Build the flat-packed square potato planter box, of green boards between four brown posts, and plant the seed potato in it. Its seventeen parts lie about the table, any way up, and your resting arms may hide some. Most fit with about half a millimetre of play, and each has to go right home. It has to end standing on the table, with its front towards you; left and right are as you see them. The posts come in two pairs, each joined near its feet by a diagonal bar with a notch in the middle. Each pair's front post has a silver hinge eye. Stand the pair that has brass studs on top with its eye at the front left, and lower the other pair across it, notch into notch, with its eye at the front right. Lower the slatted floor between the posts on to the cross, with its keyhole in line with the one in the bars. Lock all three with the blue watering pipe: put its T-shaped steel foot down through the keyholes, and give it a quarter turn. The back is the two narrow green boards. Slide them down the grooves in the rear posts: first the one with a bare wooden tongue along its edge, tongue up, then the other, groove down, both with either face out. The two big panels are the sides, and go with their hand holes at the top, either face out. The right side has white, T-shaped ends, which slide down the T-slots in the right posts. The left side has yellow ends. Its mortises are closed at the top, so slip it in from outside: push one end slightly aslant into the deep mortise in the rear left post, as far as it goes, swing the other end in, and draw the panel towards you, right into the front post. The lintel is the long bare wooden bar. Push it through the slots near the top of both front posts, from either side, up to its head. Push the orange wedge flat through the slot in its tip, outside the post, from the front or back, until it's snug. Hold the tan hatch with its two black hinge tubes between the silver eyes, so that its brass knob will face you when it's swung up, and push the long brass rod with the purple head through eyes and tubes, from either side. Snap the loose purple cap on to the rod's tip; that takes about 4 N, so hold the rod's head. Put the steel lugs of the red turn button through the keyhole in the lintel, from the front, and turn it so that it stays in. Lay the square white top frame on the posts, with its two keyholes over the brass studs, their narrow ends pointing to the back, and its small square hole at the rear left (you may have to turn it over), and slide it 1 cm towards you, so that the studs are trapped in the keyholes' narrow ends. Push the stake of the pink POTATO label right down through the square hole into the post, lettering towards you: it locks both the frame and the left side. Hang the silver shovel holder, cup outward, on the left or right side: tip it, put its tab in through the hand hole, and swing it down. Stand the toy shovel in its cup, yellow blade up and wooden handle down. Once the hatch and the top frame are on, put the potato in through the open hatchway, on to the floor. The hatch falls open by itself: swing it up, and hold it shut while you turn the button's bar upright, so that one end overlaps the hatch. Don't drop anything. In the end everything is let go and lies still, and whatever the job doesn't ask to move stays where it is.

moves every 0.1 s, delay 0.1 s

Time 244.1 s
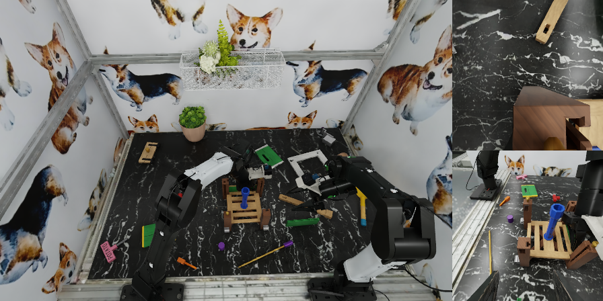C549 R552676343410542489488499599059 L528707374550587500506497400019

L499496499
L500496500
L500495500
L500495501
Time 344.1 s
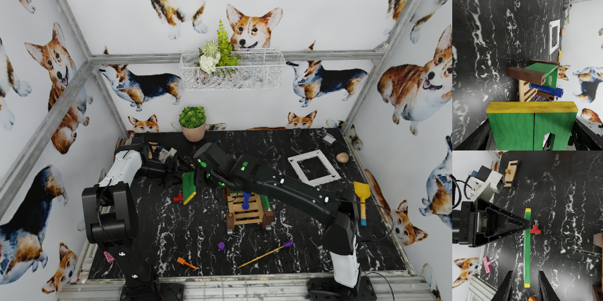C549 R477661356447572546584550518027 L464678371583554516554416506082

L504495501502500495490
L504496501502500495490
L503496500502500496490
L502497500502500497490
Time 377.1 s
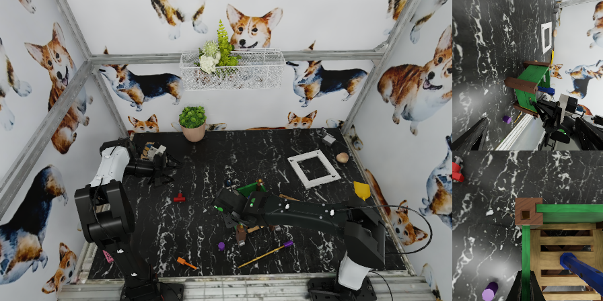C549 R505695342481586547593500537008 L456672369585549518550413505094

R499499500
R498499500
R499500500
R501500499
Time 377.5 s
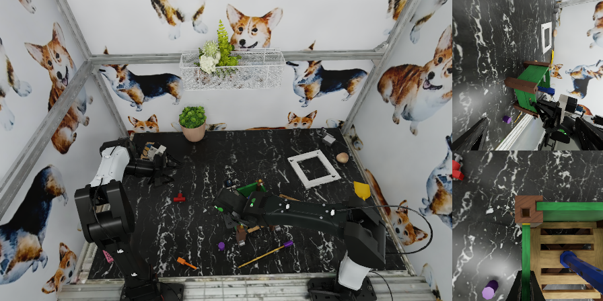C549 R505695341481587546593500538008 L456672369585549518550413505094

hold
hold
hold
hold
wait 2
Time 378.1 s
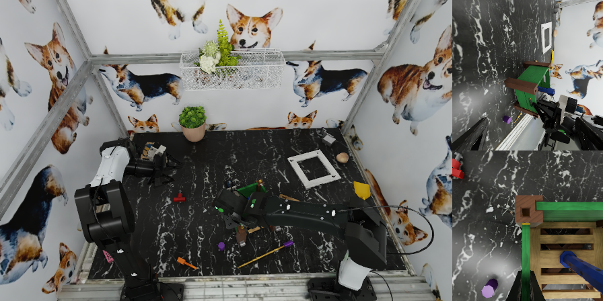C549 R506695341481587546592500538008 L456672369585549518550413505094

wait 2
R500500500
R500500499501499500494
R501500497
R502500496
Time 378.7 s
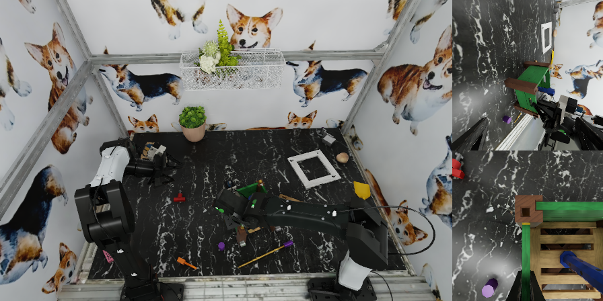C549 R506695341480586546592501538008 L456672369585549518550413505094

R501501496
R501501498
hold
hold
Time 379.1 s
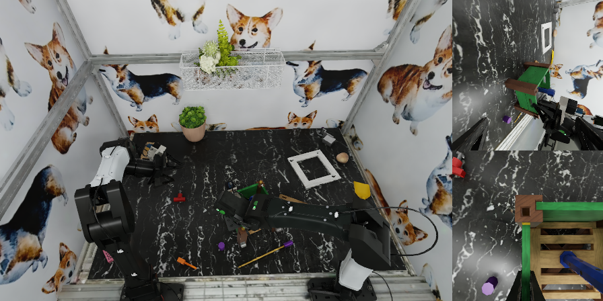C549 R506695340480586547592501539008 L456672369585549518550413505094

R500501499500500499514
R500501499500500499511
R500501500500500499509
hold
R499500503
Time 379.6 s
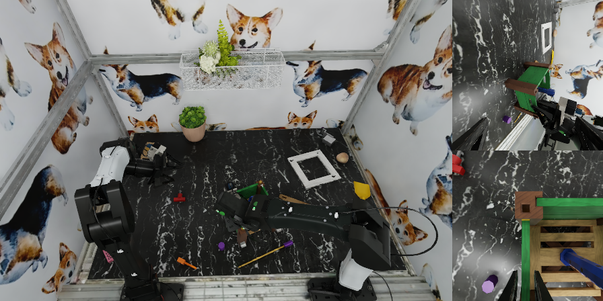C549 R506695339480587546592500539018 L456672369585549518550413505094

R499500503
R499500503
R499500502
R499500502
R499500502
R499500502
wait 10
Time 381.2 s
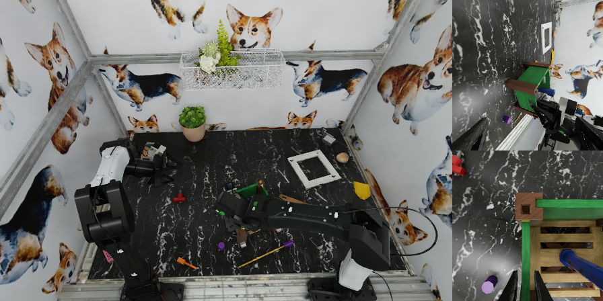C549 R506695339481586547592500539018 L456672369585549518550413505094

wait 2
R502488494 L511502498505505504479
R505477488 L523504496510511508479
R512465486 L530506494514514511475
R519456484 L533503493517516513486
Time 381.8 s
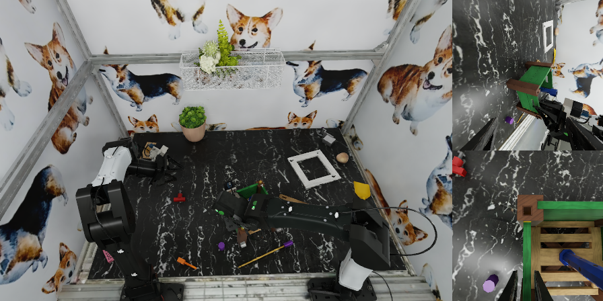C549 R506693339481586547592499539018 L459674369584551515552415500070

R522456487500502501500 L524500496517513512492
R528459495500504501500 L519500499516511511492
R534465502499505499500 L518502499515511510492
R540468507498506498500 L519504498515511511500
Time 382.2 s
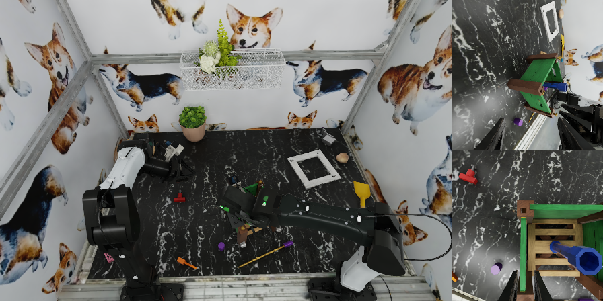C549 R510680337479585548592501539018 L469675367581558510559421482054

R532475506498505499500 L514501499512508508500
R532474504498504499500 L515500499513509508493
R533474503498502499500 L516500499514509509493
R537470505498503499500 L519501498515511510500
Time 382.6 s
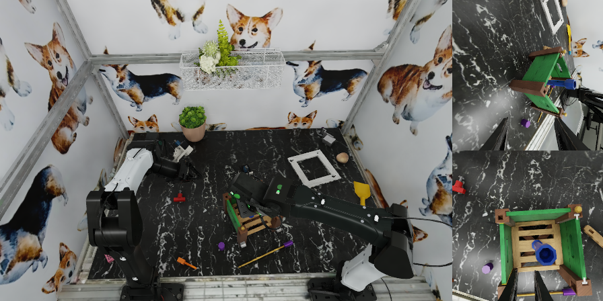C549 R518673341484586549595500532018 L474676366577563508562428470047

R541466508498503500500 L522501497516512510485
R540466507498503501500 L522500499517512510485
R540469505497502500500 L520501500517512511492
R540472504497502499500 L520501501517512511495
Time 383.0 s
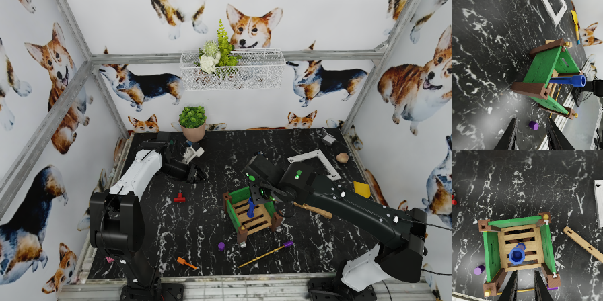C549 R529663347486585551597500526018 L481678365573569506563437454031

R540473503497502499500 L521500501517512511495
R539474503497502500500 L520499501518511510500
R540474503497502500500 L520498502519511510500
R539474503497501500500 L520497502519511510500
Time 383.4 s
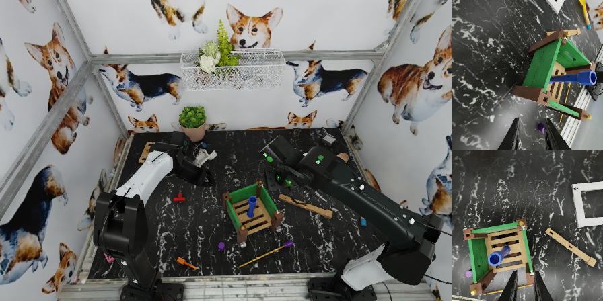C549 R540655353490585551598499520018 L488680363566575505562449440027

R538475503497501500500 L520498503518511510500
R538477502496501500500 L521499503518511509500
R538479502496501500500 L521498504518511509500
R536483503495501500500 L521498505518511509500
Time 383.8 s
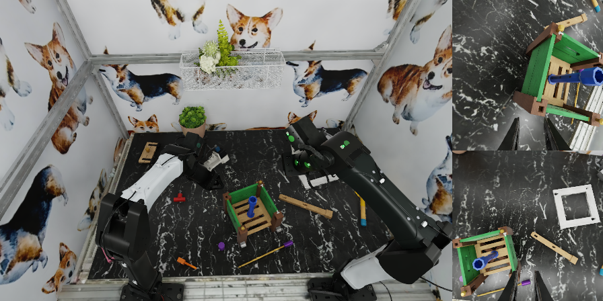C549 R553646358493585552599499514018 L495681361560580507557463427027

R535487505495501500500 L521498505518512509500
R533490506494500500500 L521497506518511509500
R530492505494500500500 L521496508518511508500
R519495501495498500500 L516495510515508506500
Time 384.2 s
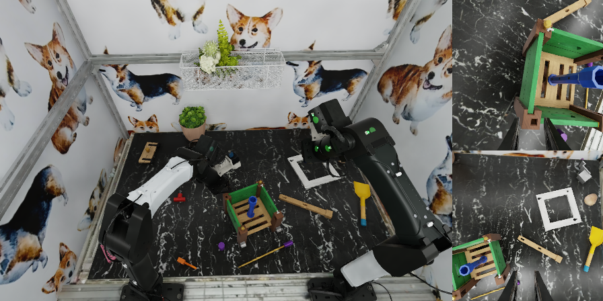C549 R566639364497585553600499507018 L502683359554584509550477417027

R514498499495498501500 L515495512514506505500
R513501498495498501500 L513497512512505505500
R513500500496499502500 L514498511511505504500
R512500500496499502500 L514497510510505504500
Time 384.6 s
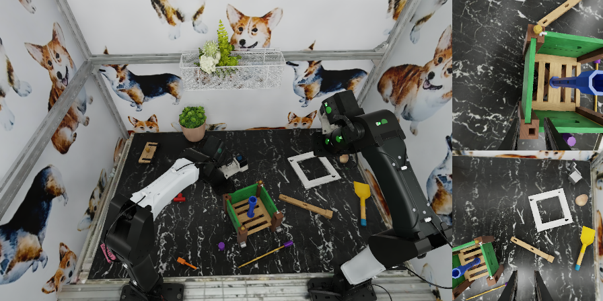C549 R573637366499586551600498505018 L505683359550586513545487412027

R508500499497498502500 L512497509510504503500
R505500498497498502500 L511496510509504502500
R504501498497498502500 L510496509508503502500
R503501498497499502500 L510496509508503501500
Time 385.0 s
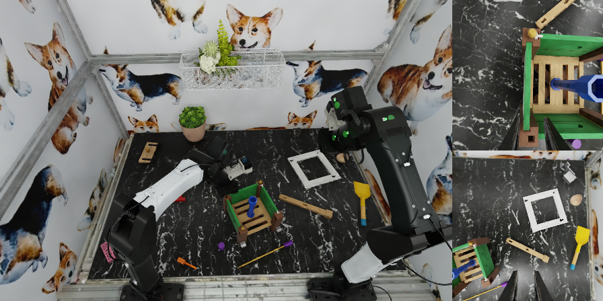C549 R577636368500586551600498504018 L508683359547587514541492409027

R503501498497499502500 L511496509508503501500
R503501498497499502500 L511496509507503501500
R501501497498499502500 L509496509507502501500
R499502496498498503500 L508495509506501500500
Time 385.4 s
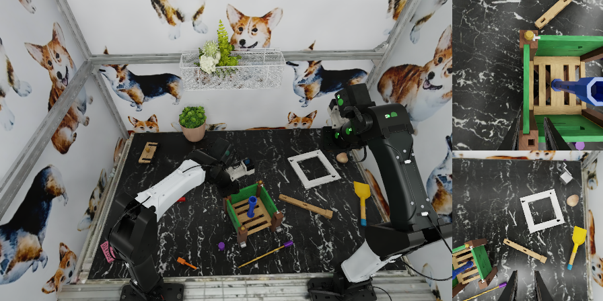C549 R579635369501586550600497502018 L509684359546587515539496408027

R497503495498498503500 L507495508505501500500
R497503495498498503500 L507495508505501499500
R496503495498498503500 L507495508505501499500
R496503495498499503500 L506495507504501499500
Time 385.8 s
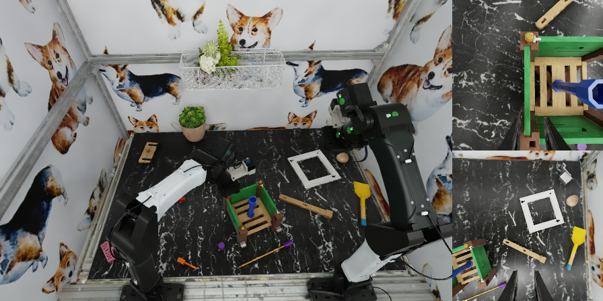C549 R580635370501586550600498503018 L509683360546587517539497408027

R497503495 L504497505503500499500
R498503495 L502498504
R499501496
R500499496
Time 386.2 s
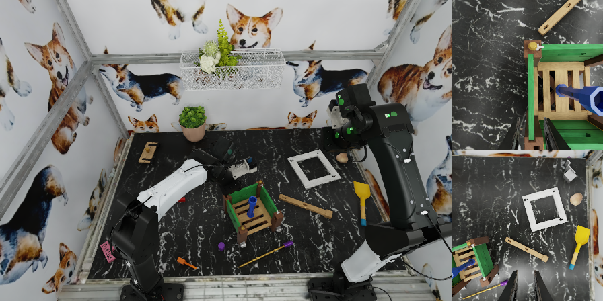C549 R579636369498587548600500504018 L511682362547586519538500408027

R501497497
R501497498
R501498498
hold
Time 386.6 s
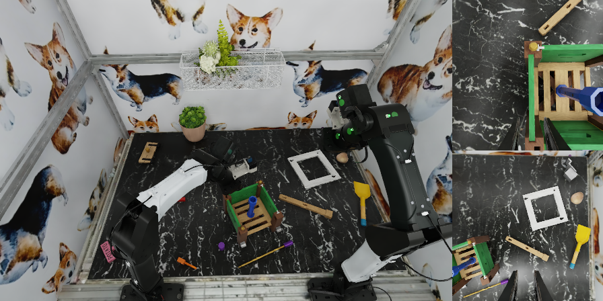C549 R579636368498588548600500504018 L511682362547586520538500408027

hold
hold
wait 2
L504511500
L508519502
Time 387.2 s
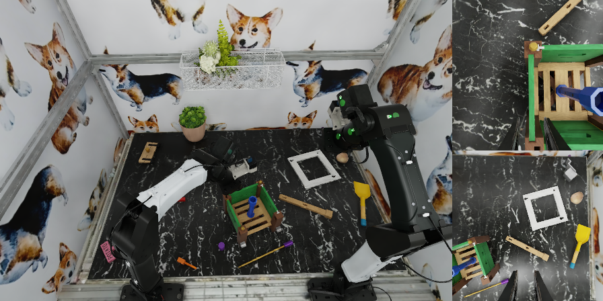C549 R579636368498587549600500504018 L511682362547586520538501408027

L510525502
L507521501
L506517502
L506513503
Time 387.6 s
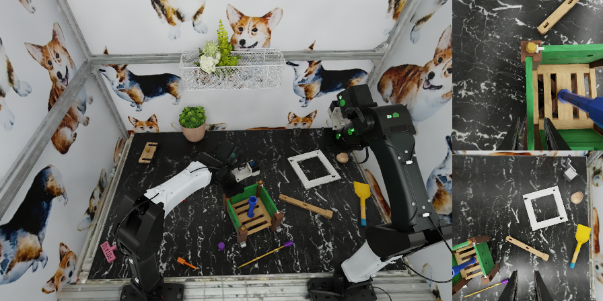C549 R579636368498587548600500504018 L513688362547586519537500407027

L506514503
L504514501
L502514500
L502513500
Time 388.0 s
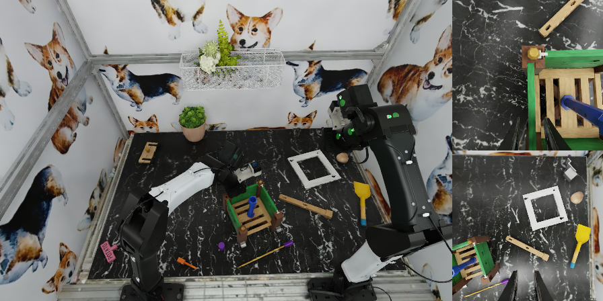C549 R579636368498587548600500504018 L515690363547586520537501407027

L503513500
L503514500
L503514500
L501511499
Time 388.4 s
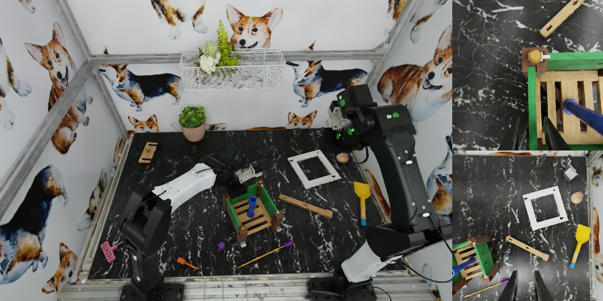C549 R579636368498587548600500504018 L517692364547586520537501407027

L500508499
L499507498
L498506498
L498506497
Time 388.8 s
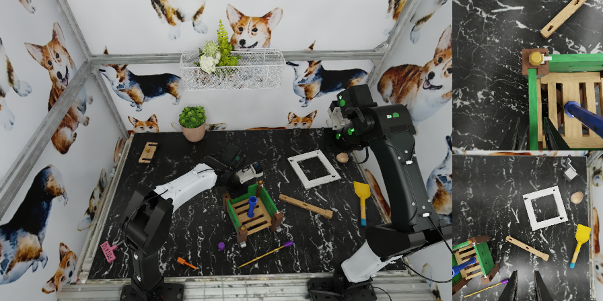C549 R579636368498587548600500504018 L517693364547586520537501407027

L498507497
L498506497
L499503498
hold
hold
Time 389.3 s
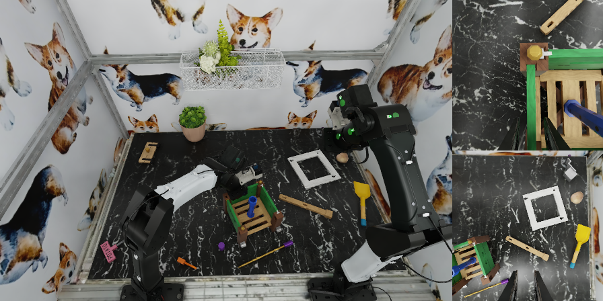C549 R579636368498587548600500504018 L517695364547586519538500408027

L500500500499500500474
L500500500499500500474
L500500500499500500491
L500500500499501500494
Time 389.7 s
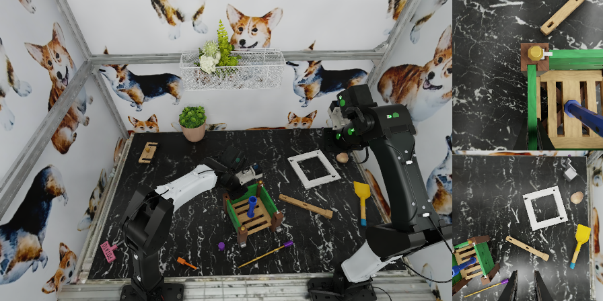C549 R579636368498587548600500504018 L517695364547586520538500408007

L500500500499501500494
L500500500499501500494
hold
hold
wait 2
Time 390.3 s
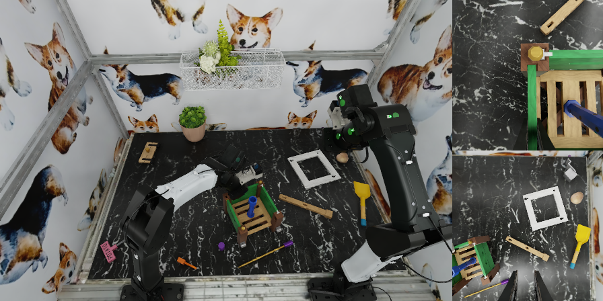C549 R579636368498587549600500504018 L517695364546587519538500408008

L499498502500503500494
L498496506500505500494
L498496510500509500494
L497497513500513500494
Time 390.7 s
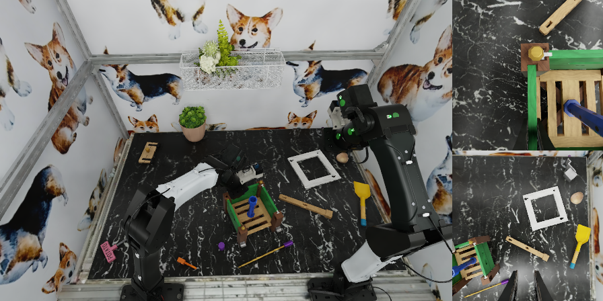C549 R579636368498587549600500504018 L517694364546587517536499407008

L497497516501515500494
L496497516502516499494
L495497512502512499494
L494497511502511500494
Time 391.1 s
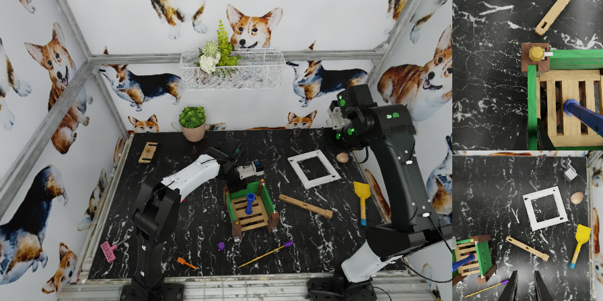C549 R579636368498587549600500504018 L518694368549587509522497402008

L494497512502510500494
L495497513502510500494
L494497511502506500494
L494498511503505500494
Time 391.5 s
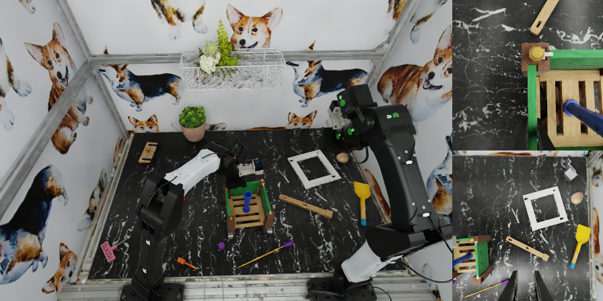C549 R579636368498587549600500504018 L517694370550587503510497401008

L494500512503505500494
L494501514502506500494
L494501513502504500494
L494500511502502500494
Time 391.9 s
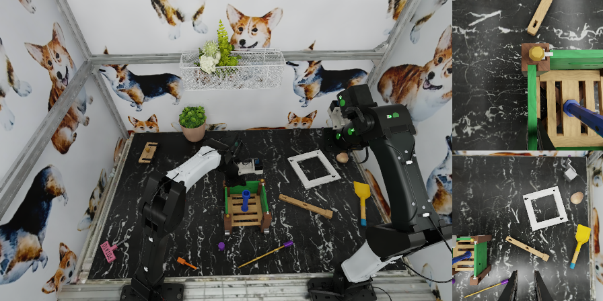C549 R579636368498587549600500504018 L517694371550587499503497400008

L494500509
L494500509
L494500509502498500494
L494500509502498500494
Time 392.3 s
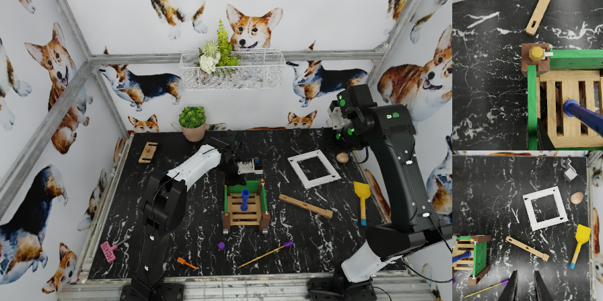C549 R579636368498587549600500504018 L517695372550586498501497400008

L494500508502498500494
L495500508502498500494
L495500507503498501494
L497500506502498501494
L498500504
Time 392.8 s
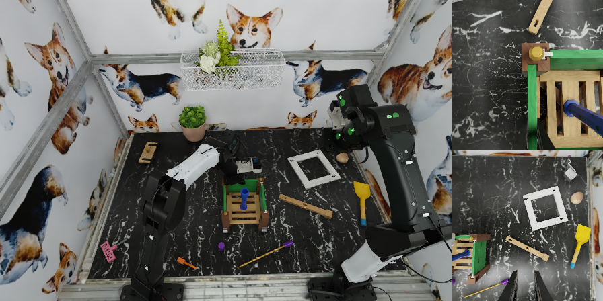C549 R579636368498587549600500504018 L516695373551586499502497400008

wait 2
L500500500
L501500499499500500494
L501500499499500500514
L501500499499500500511
L501500499499500500509
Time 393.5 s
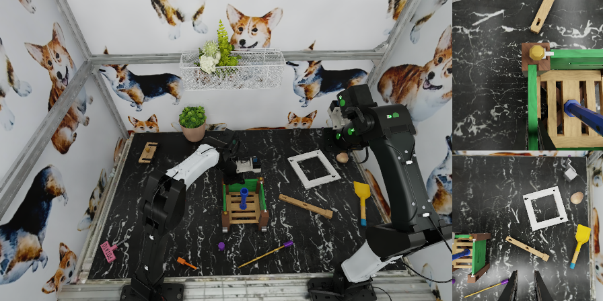C549 R579636368498587549600500504018 L516695374550587500503499400014

L503499494
L503499494
L503499494
L503499494
L503499495
L503499495
L503499495
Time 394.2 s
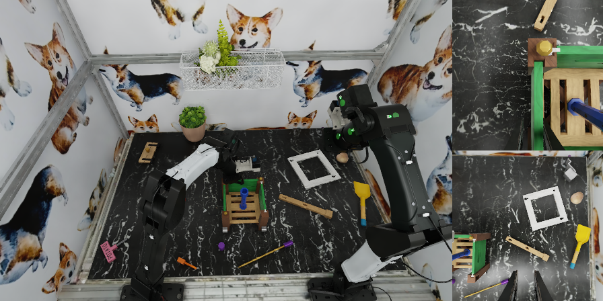C549 R579636368498587549600500504018 L515695375550587501503499400019

L503499495
L502499496
L502499497
L501499498
